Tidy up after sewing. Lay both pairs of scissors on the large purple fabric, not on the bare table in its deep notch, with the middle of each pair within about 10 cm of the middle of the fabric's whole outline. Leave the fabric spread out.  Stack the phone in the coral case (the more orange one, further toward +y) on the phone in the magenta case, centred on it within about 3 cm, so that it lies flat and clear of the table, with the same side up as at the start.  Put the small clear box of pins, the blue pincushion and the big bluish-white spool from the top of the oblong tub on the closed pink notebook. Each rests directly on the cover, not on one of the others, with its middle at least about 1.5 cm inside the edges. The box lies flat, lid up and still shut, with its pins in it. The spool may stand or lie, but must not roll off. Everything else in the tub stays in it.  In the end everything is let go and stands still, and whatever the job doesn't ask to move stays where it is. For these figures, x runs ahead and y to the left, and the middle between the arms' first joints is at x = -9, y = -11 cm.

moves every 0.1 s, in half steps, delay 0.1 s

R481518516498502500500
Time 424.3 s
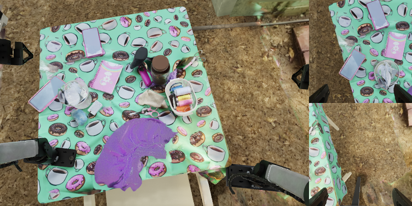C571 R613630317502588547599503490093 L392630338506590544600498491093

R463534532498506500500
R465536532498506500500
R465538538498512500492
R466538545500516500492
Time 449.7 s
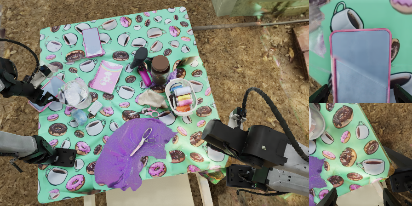C571 R555669277498597523592510463067 L382700334522594526579499439093

hold
hold
hold
hold
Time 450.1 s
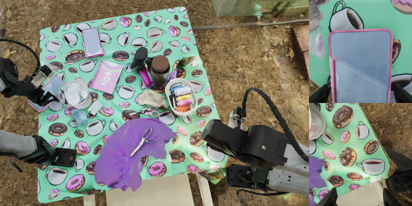C571 R555669277498597523592510463067 L382700334521594526579499439093

hold
L500500500498500500494
L500500500500500500494
L500498500500500500487
L500498500500500500487
L500498500500500500487
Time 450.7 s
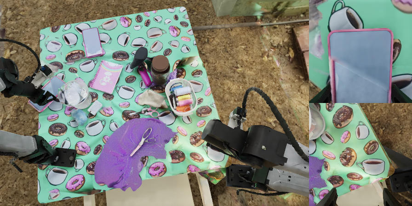C571 R555669277498597523592510463067 L382700334521594526579499439082

L500498500500500500487
L500498500500500500494
L500498500500500500494
L498480502500500500494
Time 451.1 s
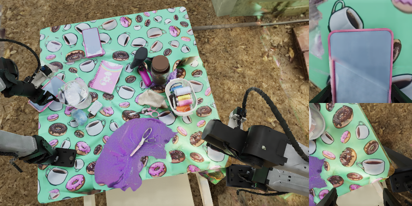C571 R555669277498597523592510463067 L382700334521594526579499439082

L497460506500500500504
L496452520500496500500
L497450534504492502500
L504458562506484501500
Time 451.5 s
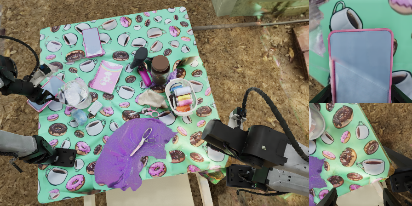C571 R555669277498597523592510463067 L381696335521595524580497440082

L510466579504478502500
L510476577502476500500
L510480581502470500500
L512482583502466502500
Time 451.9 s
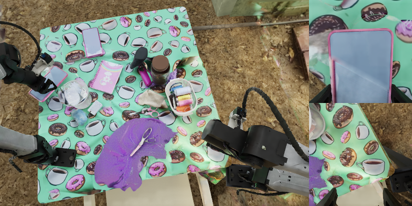C571 R555669277498597523592510463067 L384694345518595524585497447082

L517480597504464502500
L512480577506472501500
L516480577508468501500
L522482578506464503500
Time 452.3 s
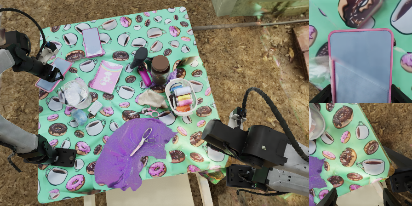C571 R555669277498597523592510463067 L388693356515596525591497459082

L533482593506462503500
L525482574508470501500
L527482568508466501500
L530484565508464501500
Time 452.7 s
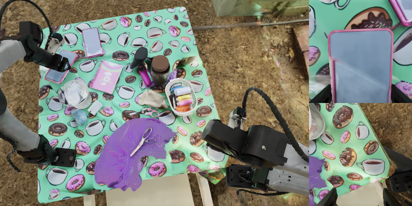C571 R555669277498597523592510463067 L395693365510596526596498471082

L540486582508460503500
L555486587508460501500
L553486585508458501500
L548486582508456501500
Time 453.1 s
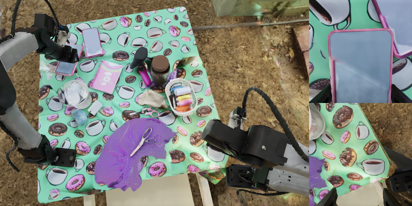C571 R555669277498597523592510463067 L405693377505596527599498486082

L526486560508464503500
L526488558506466503500
L530490561506464503500
L540490579506462503500
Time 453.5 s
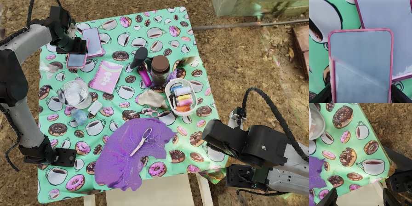C571 R555669277498597523592510463067 L411694384501596528600499500082

L532490559508470503500
L529488549506472503500
L518488542504472504500
L517488551506474503500
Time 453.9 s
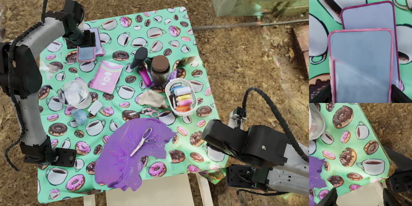C571 R555669277498597523592510463067 L419694392497596529599499512082

L508490539507480505500
L507496527505484506500
L504500524505486506500
L503500526507488505500
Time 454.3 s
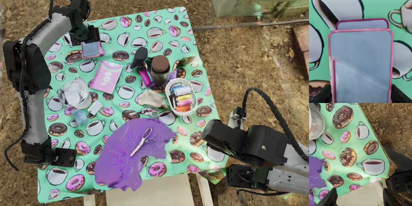C571 R555669277498597523592510463067 L422695398494596528598499522082

L498502522507490505500
L494502519507494505500
L492502519508496503500
L492506519508496503500
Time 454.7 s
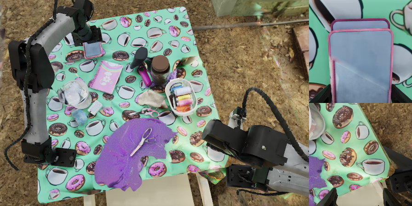C571 R555669277498597523592510463067 L423697398493596527597500524082

L492512519508496503500
L492512517507496505500
L491510515507498505500
L491508513505498506500
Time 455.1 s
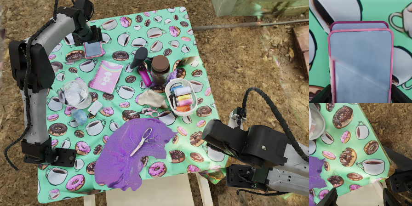C571 R555669277498597523592510463067 L423697399494596529597499525082

L491508513505498506500
L491508511505498506500
L491508511505498506500
L493508509504498504500
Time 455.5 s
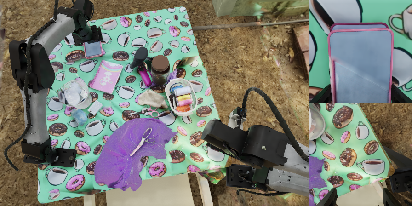C571 R555669277498597523592510463067 L423698400493595530597499525082

L494506505
L496504502
L496504500
L496504500
L496504500
L496504500
L496504500
L496504500
L496504500
L496504500
L496504500
L496504500500500502514
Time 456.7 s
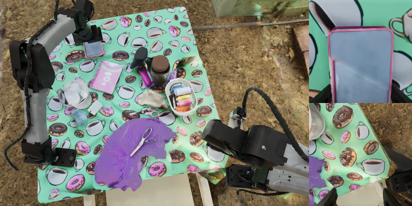C571 R555669277498597523592510463067 L423698400492595531597500525082

L496504500500500502511
L498502498498500502508
hold
L504498498
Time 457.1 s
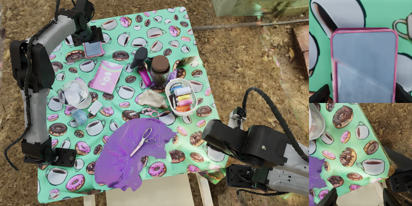C571 R555669277498597523592510463067 L422699401490594532597501526092

L504498498
L504462498
L506428497
L518410474496512500494
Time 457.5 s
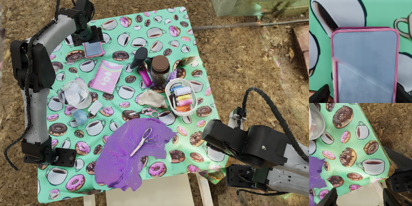C571 R555669277498597523592510463067 L422696401490594532597501526092

L529412447492524503494
L540442416486536505487
L551452405488544505488
L545458425494538503492
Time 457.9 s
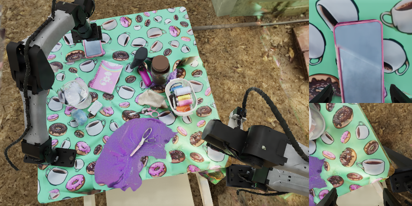C571 R555669277498597523592510463067 L426690392490596526599506514077

L544466433496540500489
L544472435498542500490
L537474442498536498495
L546470439500540498491
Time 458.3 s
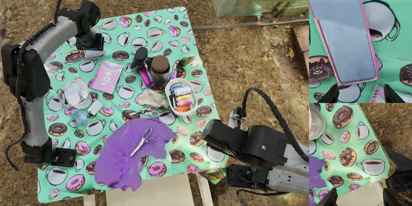C571 R555669277498597523592510463067 L431690381492597521599510495066

L550468439502544496494
L541470446502538496495
L545470441502540496490
L546470439502544496494
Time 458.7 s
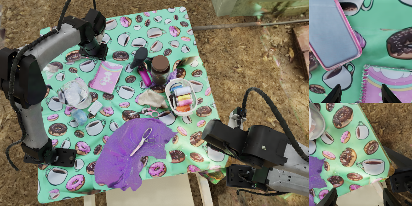C571 R555669277498597523592510463067 L437690372494598520597510476053

L537474446500536496500
L542472440499540494492
L544474435499544494491
L533476443499536494495
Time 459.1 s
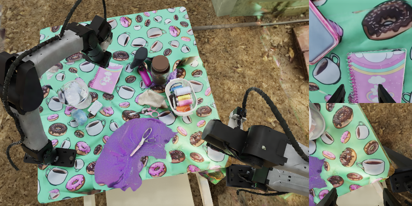C571 R555669277498597523592510463067 L442690362496598517590511459044

L540472438499542494494
L542474434499544494494
L533476443499536494500
L538476436497540494495
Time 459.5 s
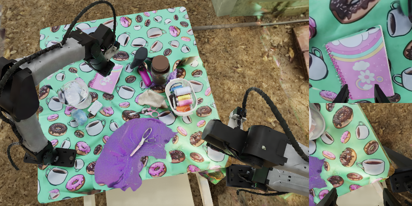C571 R555669277498597523592510463067 L447690352499599515580510441038

L540476432497544492495
L531478443497536494500
L538476436497540492495
L544478431497544492500
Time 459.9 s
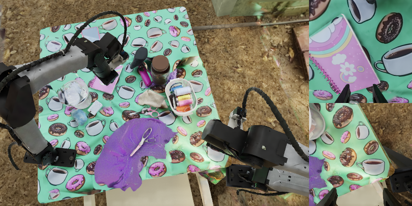C571 R555669277498597523592510463067 L451689345501599513570509429032

L532480441497536492500
L542480436495540492500
L546480433495542490500
L535482444495534492500
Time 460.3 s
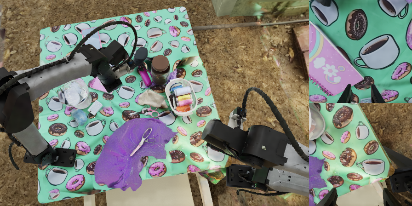C571 R555669277498597523592510463067 L458689336504599510554507416029

L544482437495540492494
L550482435495542490494
L541482446495536490500
L550484439495538490500
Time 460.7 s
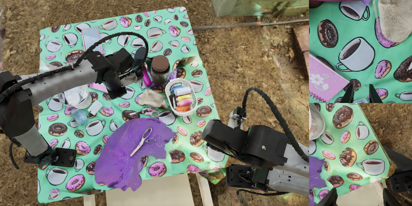C571 R555669277498597523592510463067 L466689328506600507536505407024

L556484440495540490500
L549484449495536490500
L563486448495538490500
L569492449493540491500
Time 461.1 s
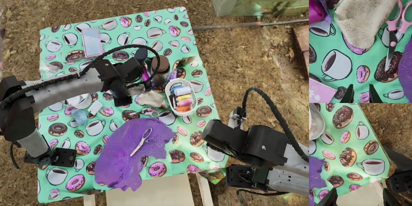C571 R555669277498597523592510463067 L473688321510599506519504402024

L562496454493536493500
L563500448491538495500
L558498452491534495500
L558496458491532493500
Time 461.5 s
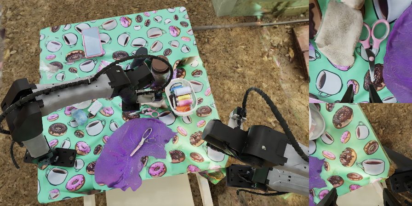C571 R555669277498597523592510463067 L483689315512599503502503400024

L546496461491528495500
L537496466491524495500
L531496469493520495500
L527496471494518497500
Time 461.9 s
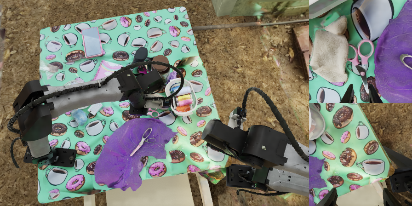C571 R555669277498597523592510463067 L490690312514599501491502400024

L523494472494516497500
L524494476492514497500
L520494476492514497500
L520494476492514497500
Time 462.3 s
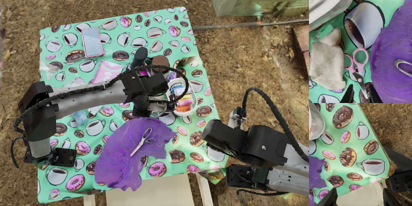C571 R555669277498597523592510463067 L493690310514599500485502401024

L520496474492514497500
L514494475494512497500
L510494477494508497500
L504494482494506497500
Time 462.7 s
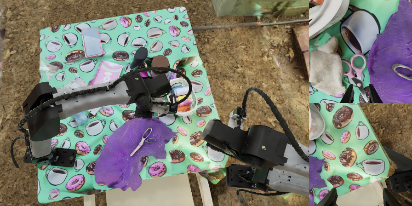C571 R555669277498597523592510463067 L495690309514599499481502402024

L504494483494504497500
L502494484494504497500
L502494484494504497500
L503494486494504497500
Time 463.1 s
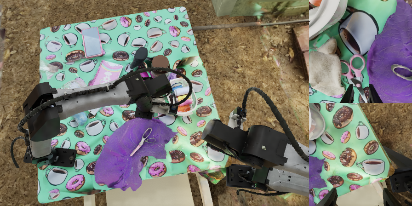C571 R555669277498597523592510463067 L495690308515599498481501402024

L501494490496504498500
L499494494
L498494496
L500494498
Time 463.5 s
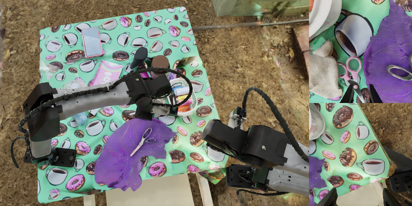C571 R555669277498597523592510463067 L496690307515599496479499402024

L500494500
L500494502
L500494502
L502494502
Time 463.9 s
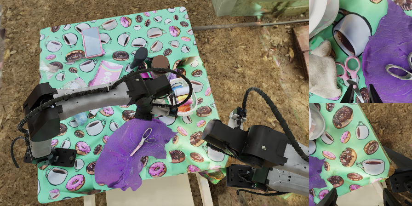C571 R555669277498597523592510463067 L495690306515599495479498402024

L502494502
L502494502
L502494502
L502494502
L512510503
L520524502
L520526502
L518538502
L514550503
L512556503
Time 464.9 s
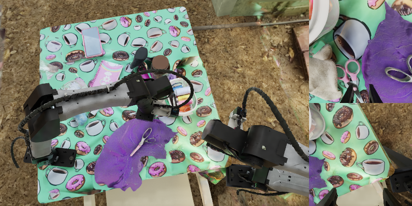C571 R555669277498597523592510463067 L497690306516599496478500402024

L510554503
L506552501
L502554500496496504500
L500556498497496506500
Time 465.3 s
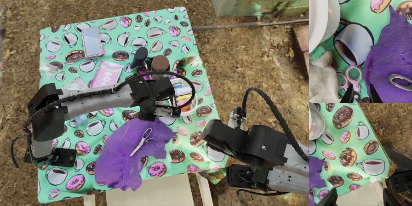C571 R555669277498597523592510463067 L499693306518598497478501403024

L498560496497496506500
L496560496497496508500
L494554497497496508500
L494546497497496506500
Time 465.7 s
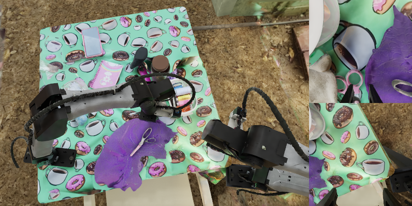C571 R555669277498597523592510463067 L500695306518598497478501402024

L492542497497496506500
L492542497497496508500
L494536497497498506500
L496524498
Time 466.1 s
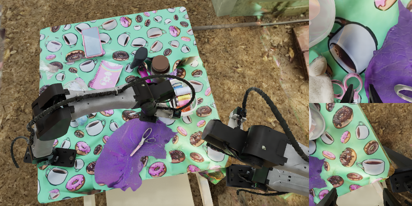C571 R555669277498597523592510463067 L499699306516599496479499402024

L496508500
L496506500
L496506498
L498504500
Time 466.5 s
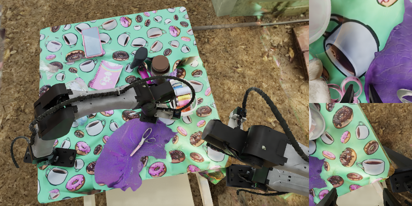C571 R555669277498597523592510463067 L499700306516599496479499402024

L498504498
L498504498
L498504498
L498504500
L496504500
L496504498
L498504498
L498502498
L498502500
hold
L498502500500500502494
L498502500500500502494
L500500502500500502488
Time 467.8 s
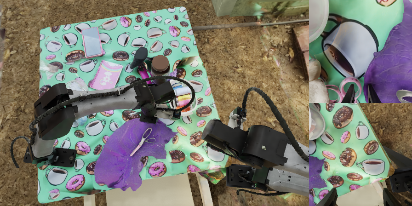C571 R555669277498597523592510463067 L499700305516599494479498402018

L500500504502500502489
L501500506504500500491
L501500506504500500494
L501500506504500500495
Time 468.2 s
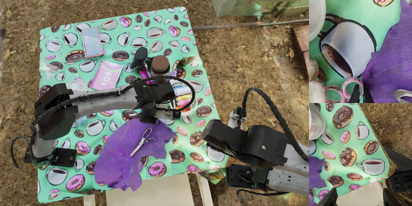C571 R555669277498597523592510463067 L499700305516599494479497402007

L498500504502500502495
L498500504502500502495
L498484504502500502504
L500466504
L503452506
L502440504
L504444500
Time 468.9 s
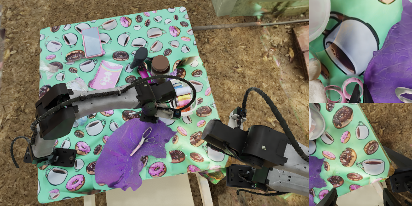C571 R555669277498597523592510463067 L499698307513599496479499402007

L506454495499500492500
L508460495497500492500
L510462495497500490500
L510462495497500490500
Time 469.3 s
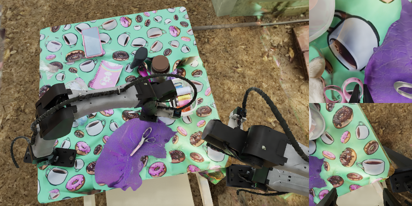C571 R555669277498597523592510463067 L498697307511599496479499402007

L512462495499500490500
L512462495499500490500
L512462497499500490500
L512464497499500490500
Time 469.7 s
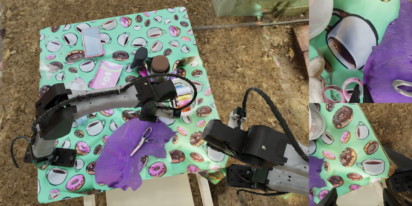C571 R555669277498597523592510463067 L498696306512599496479498402007

L510474499499500492500
L504488498
hold
L498506498
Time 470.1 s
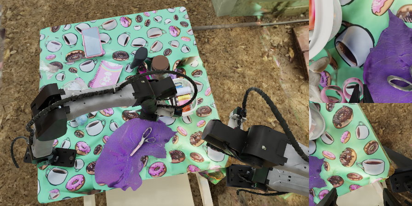C571 R555669277498597523592510463067 L500692306516599496479499402007

L498506500
L498506500
L498506500
L498506500
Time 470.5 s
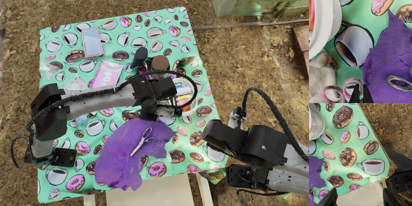C571 R555669277498597523592510463067 L500692306516599496479499402007

L498506500
L498506500
L498506500
L498506500
L495482494500496502500
L493458489500492502500
L481448470500478502500
L475438454502466500500
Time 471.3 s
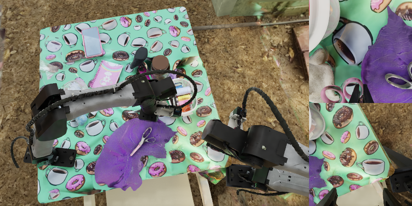C571 R555669277498597523592510463067 L498690305514599495483497401007

L461448448504454498500
L447470451502448502500
L436498466502442504500
L438514480504440502500
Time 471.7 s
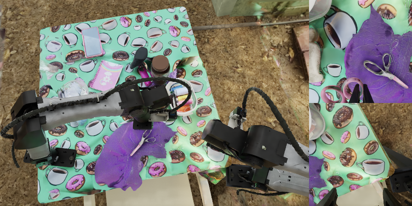C571 R555669277498597523592510463067 L490684295513599497504497400007

L444520479506440499500
L452518479508440495500
L467514467509440491500
L474512462509444491500
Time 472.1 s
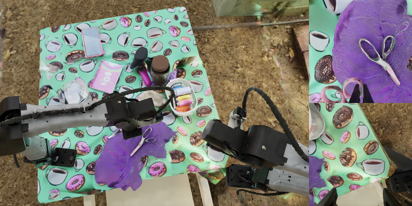C571 R555669277498597523592510463067 L479688289510600501532497405007

L490506475509456491500
L498510482509462491500
L501516490509468493500
L497520488510474495500
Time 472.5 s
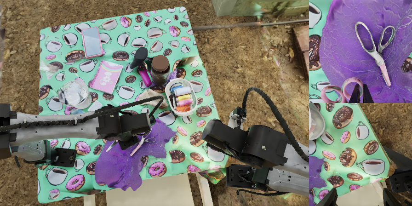C571 R555669277498597523592510463067 L476691283511599504549498413007

L499512494508482495500
L502510504507486493500
L505510510507490493500
L505514510508494495500
